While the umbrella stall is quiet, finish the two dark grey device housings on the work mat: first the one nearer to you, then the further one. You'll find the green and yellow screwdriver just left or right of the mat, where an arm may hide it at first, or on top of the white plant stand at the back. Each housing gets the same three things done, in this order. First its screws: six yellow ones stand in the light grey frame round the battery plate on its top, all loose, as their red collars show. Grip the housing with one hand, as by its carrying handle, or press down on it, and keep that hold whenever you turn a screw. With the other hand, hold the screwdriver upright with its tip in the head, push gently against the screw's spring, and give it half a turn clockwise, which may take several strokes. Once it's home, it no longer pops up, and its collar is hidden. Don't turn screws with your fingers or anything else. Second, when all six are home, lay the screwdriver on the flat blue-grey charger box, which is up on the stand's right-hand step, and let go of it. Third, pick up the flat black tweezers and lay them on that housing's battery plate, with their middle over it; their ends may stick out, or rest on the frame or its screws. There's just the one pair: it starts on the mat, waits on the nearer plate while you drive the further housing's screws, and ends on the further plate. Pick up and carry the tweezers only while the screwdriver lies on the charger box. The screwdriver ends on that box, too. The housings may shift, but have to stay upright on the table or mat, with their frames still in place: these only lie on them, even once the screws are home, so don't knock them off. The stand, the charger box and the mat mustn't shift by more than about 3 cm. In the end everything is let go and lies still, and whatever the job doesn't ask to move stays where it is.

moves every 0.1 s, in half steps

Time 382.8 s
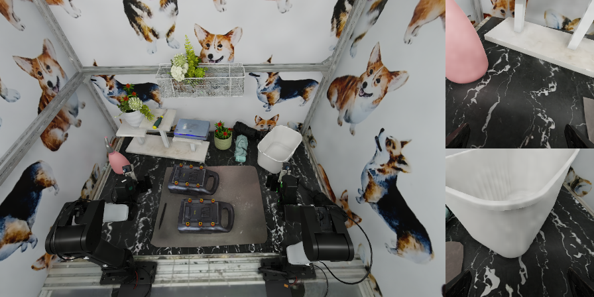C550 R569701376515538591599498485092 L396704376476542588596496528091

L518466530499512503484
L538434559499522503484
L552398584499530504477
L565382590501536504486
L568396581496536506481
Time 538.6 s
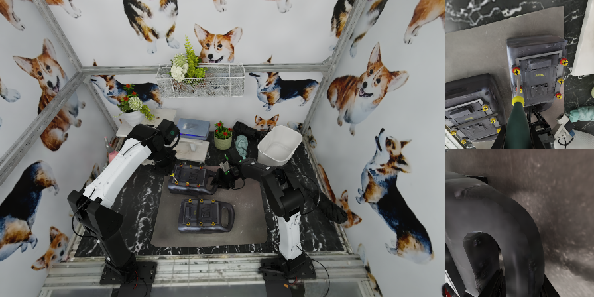C550 R489713367435576503575565494032 L448667359502599513521486597019

L504528501491502505490
L503534503490500507490
L502540506488500508490
L502546508486500509490
L501546510486500509490
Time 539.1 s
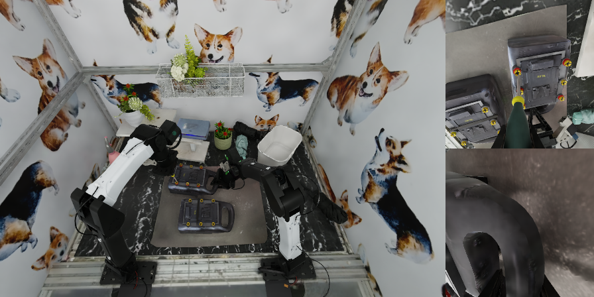C550 R489713367435576503575565494032 L448669359501599511522489597019

L502552512484500509490
L500560513482498510490
L502554512483544514490
L502552508485590518490
L502550508483630520490
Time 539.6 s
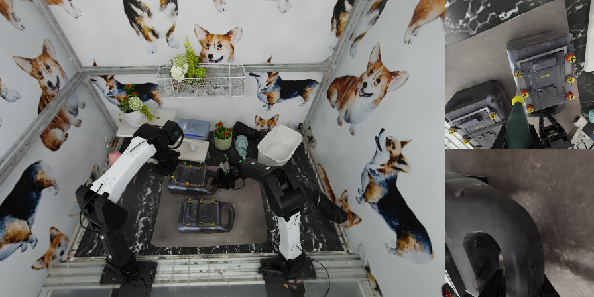C550 R489713367435576503575565494032 L448671359499600508543493590019

L501550508482648523490
L501550510483658525490
L503550510483664525490
L503550510483666525490
L503550510483668525490
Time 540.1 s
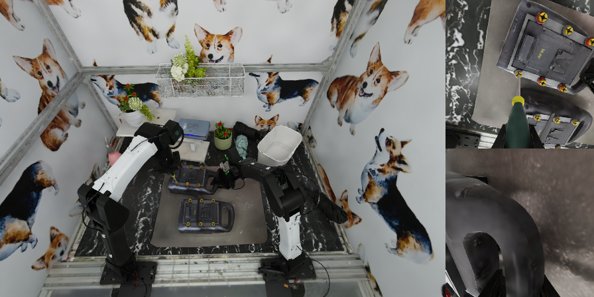C550 R489713367435576503575565494032 L447671359495600509598503519019

L503550510483668525490
L503550510485668524490
L505550509485668524490
L505550509483668525490
L505552509483670525490
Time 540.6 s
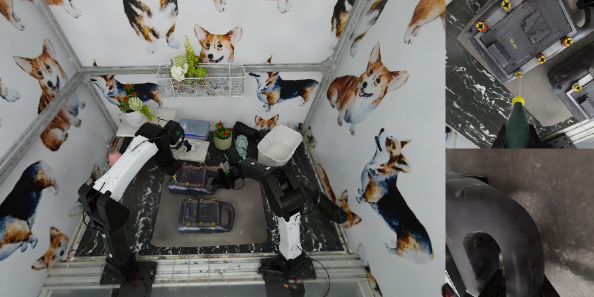C550 R489713367435576503575565494032 L447671360494599512568513428019

L505552509485670524490
L504552507485670524490
L506552506485668524490
L506552506485668524490
L506552506483668525490
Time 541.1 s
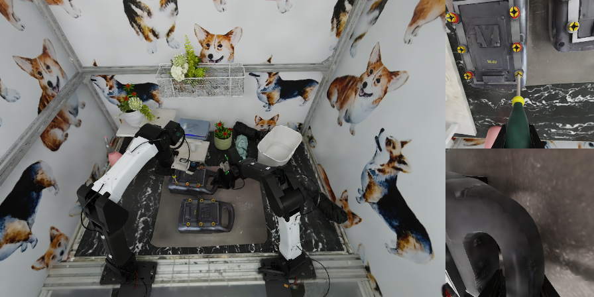C550 R489713367435576503575565494032 L447671360496599515474514404019

L505516496497624518490
L503480484509578508490
L502466480513542500490
L502456480515522495490
L523478486506506494490
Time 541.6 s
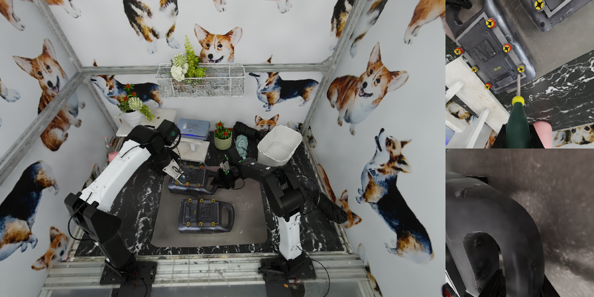C550 R489713367435576503575565494032 L447664358501597524437519425019

L539504491498496492490
L552522498491492492490
L549528501489486493490
L537528503489488493490
L532530502490486495490
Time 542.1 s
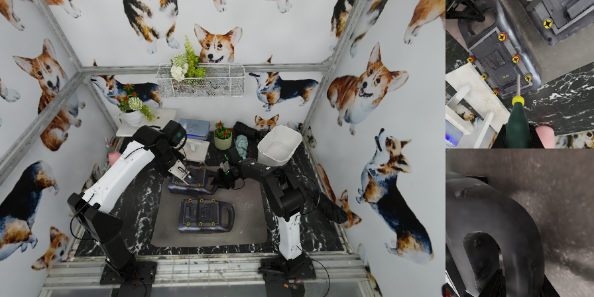C550 R489713367435576503575565494032 L453664357504597524439522423019

L528528502490486495490
L530530503488486495490
L531532505488486495490
L529532505488486495490
L528532502488486495490
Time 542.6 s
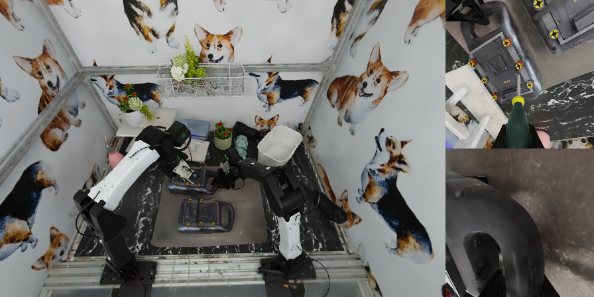C550 R489713367435576503575565494032 L456666358504597522445521419019

L523528501488488495490
L519524500487444487490
L517522501487400479490
L515522499485364473490
L515522499484344469490
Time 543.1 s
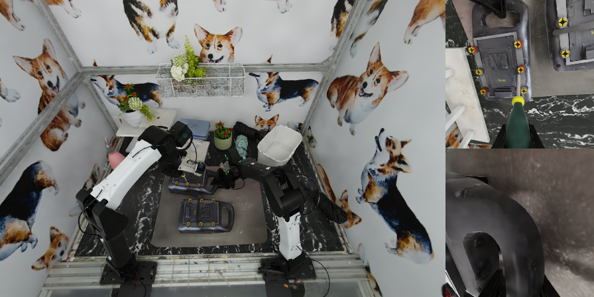C550 R489713367435576503575565494032 L457666358504598522486522403019

L513522500483334468490
L512522498483330468490
L512522498483328468490
L513522500483326468490
L511522501483326468490
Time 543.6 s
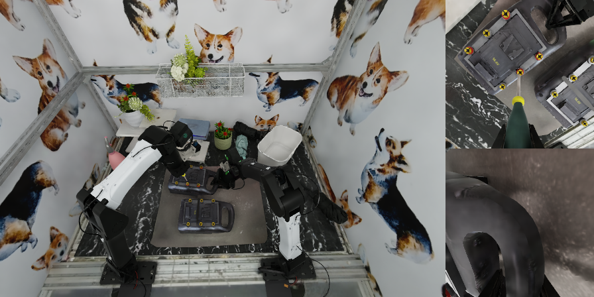C550 R489713367435576503575565494032 L458666357502598520577512437019

L511522501483326468490
L511522501484324469490
L509522501484324469490
L509522501484324469490
L507522502484324469490
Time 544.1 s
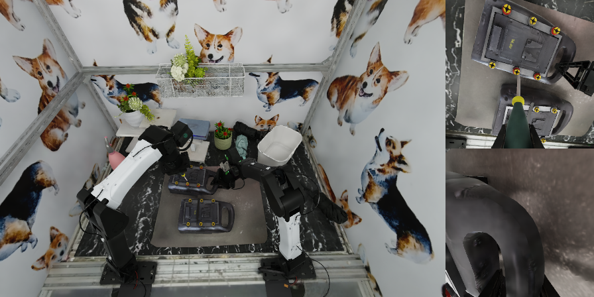C550 R489713367435576503575565494032 L458666357503599516594492533019

L507522502484324469490
L508522504484324469490
L506522504485372480490
L506522504487418487490
L506520504492458494490
